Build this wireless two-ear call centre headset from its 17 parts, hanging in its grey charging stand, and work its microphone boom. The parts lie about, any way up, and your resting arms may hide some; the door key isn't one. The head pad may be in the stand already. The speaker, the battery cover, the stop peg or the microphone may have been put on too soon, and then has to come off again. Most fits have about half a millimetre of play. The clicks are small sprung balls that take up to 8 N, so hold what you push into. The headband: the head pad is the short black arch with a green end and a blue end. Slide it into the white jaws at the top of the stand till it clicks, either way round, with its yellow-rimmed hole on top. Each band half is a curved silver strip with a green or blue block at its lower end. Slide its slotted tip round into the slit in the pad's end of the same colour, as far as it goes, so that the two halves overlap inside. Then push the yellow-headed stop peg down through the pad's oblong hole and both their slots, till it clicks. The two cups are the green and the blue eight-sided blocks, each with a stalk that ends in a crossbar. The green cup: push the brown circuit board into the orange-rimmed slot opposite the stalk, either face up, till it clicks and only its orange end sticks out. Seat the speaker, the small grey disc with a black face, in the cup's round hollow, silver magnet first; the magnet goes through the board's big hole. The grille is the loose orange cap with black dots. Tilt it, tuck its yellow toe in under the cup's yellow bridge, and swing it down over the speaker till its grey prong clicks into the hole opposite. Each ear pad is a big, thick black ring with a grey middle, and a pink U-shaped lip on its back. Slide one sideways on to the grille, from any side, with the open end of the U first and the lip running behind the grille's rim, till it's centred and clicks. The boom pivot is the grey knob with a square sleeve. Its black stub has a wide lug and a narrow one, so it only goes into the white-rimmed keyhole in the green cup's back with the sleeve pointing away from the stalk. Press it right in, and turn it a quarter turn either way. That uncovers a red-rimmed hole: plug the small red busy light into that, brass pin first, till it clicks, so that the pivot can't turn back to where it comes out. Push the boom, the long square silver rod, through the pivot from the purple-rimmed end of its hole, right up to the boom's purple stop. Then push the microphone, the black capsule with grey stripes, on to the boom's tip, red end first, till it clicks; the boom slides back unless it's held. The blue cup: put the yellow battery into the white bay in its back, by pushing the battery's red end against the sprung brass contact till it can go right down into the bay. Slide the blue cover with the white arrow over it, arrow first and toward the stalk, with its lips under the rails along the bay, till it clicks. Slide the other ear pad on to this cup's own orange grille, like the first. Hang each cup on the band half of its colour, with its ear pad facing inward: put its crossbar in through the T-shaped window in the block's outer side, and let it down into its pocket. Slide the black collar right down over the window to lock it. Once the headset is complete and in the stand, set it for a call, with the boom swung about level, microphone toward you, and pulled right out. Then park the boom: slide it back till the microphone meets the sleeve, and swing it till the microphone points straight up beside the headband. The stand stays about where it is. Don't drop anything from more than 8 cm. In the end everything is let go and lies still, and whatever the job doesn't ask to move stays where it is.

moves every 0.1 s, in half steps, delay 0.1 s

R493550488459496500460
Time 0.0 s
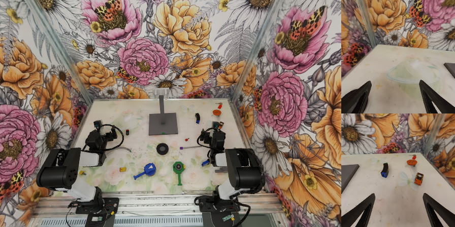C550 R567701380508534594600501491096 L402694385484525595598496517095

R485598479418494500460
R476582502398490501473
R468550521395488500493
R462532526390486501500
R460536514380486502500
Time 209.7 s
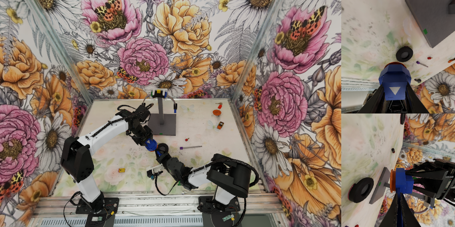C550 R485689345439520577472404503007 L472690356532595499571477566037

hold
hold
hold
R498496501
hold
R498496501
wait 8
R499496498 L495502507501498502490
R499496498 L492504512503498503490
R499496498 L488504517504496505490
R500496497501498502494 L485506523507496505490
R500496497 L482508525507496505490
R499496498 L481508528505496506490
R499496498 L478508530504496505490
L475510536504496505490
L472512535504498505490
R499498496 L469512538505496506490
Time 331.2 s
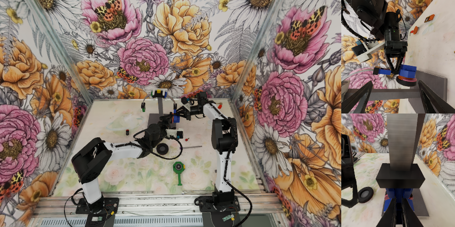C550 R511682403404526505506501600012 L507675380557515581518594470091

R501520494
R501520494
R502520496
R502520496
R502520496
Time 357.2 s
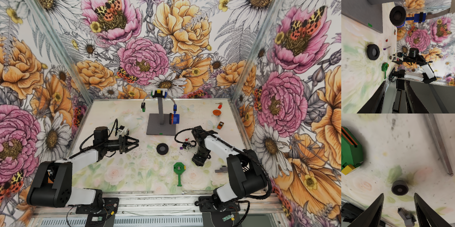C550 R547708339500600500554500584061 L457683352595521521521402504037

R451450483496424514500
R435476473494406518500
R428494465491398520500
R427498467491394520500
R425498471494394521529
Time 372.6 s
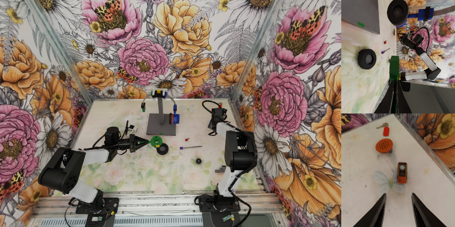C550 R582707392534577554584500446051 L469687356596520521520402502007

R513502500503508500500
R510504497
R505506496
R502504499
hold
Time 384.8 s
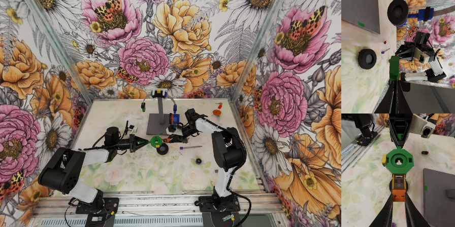C550 R502695364418555486481497598024 L469687356596520521520402502007

hold
hold
R496498501503498500490 L501500502
R490494498501498502490 L503502500
R485490497501496504490 L504500499
R481488495501496504490
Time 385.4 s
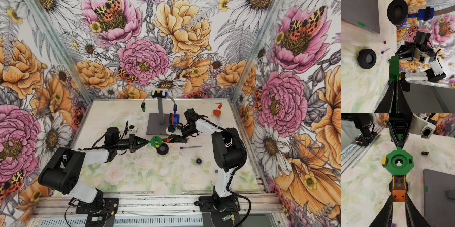C550 R501695364418555486481497598024 L469687356596520521520402502007

R481488495501496504490
R479488494501496504490
R477486493501496504490
R477486493501496504490
R477486493501496504490
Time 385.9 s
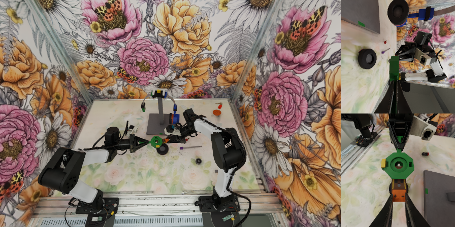C550 R499695363418555486481497598024 L469687356596520521520402502007

R478486495502496506490
R478486495502498506490
R478486495502498506490
R478486492501496504490
R478488492501496504490
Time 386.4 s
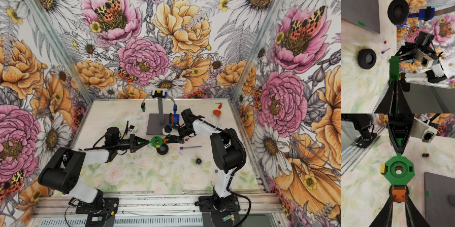C550 R497695363418556486481497598024 L470687356596520521520402503007

R478486492501496507490
R477484493501494507490 L500500500
R477482490502494509490 L502500499503502500493
R474480490502494509490
R477480490502494509490
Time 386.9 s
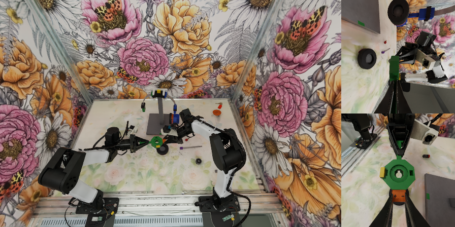C550 R495694362418556486481498598024 L470688356596520521520402503007

R478482492502494509490
R478482492503492510490
R477482490503492510490
R477482490503492510490
R477482490503492510490
R477482490503492510490
R477482490503492510490
R478482492503492510490
R478482492503492510490
R492494499503498503490 L496502501498500501493
R505506509502504496490 L490506503496498501493
R505506509502502496514 L490506503
R505504506502502496514 L494506502
R504504505500502497513 L497504500
R506504508 L497504500
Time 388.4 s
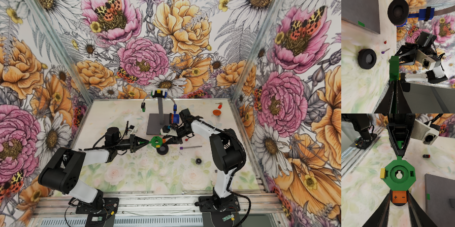C550 R495694362418556485481498598036 L470687356596520521520402502007

R535500502494504489500 L505494478509510498493
R565498494488504482500 L514482457521522494493
R594498489483516463500 L523474433528532490493
R619502491480530447500 L529466418532540489493
R627512479480540431500 L529468415530540489493
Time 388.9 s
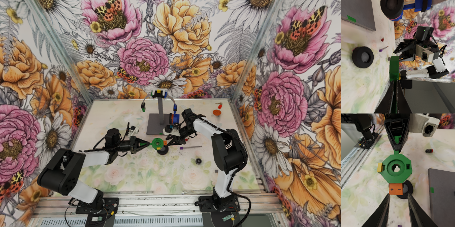C550 R504693360424563486487507599037 L473685349598516514517402491007

R630524470475548422500 L524472421525536490493
R631536456472554417500 L516482441518528491493
R638548448469560414500 L511486453512522493493
R642550447474564413525 L505492471507514497493
R645546450479564414525 L501494482504510499493
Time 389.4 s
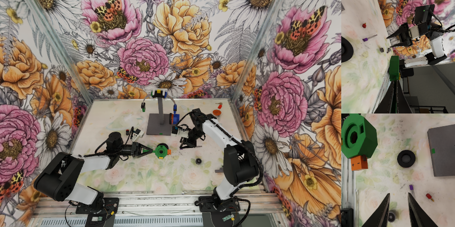C550 R524694352454589497522515596049 L477681339599511499510403477007

R639540449487562418513 L498498488502506499493
R632534450493558421500 L498502491
R608532459497546436500 L498504491
R583530469501534448500 L498504494
R560536475497520464500 L498504494
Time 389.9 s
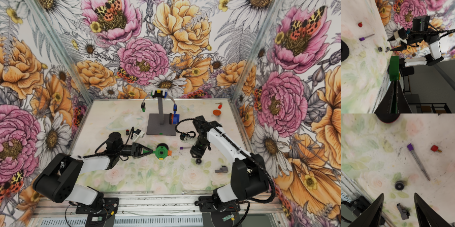C550 R542697343490599503554503584061 L477680338599510498509404475007

R545542476495510475500 L499504496
R534532488496506483500 L500504497
R526518497498504488500 L499504498
R519506505502502490500
R519504505501502492500
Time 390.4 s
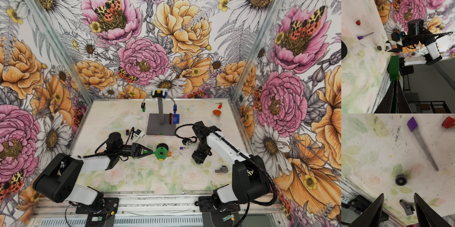C550 R545702339496600501558502582061 L477680337599510496508403475007

R520504502500502490500
R521506501500502490500
R517506499498500491500
R512506498498500494500
R509504498
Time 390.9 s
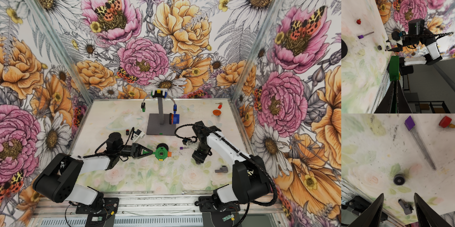C550 R546702340499600502558499582061 L477681337599510496509403476007

R506504498
R503504497
R502504496
R501504494
R499502496
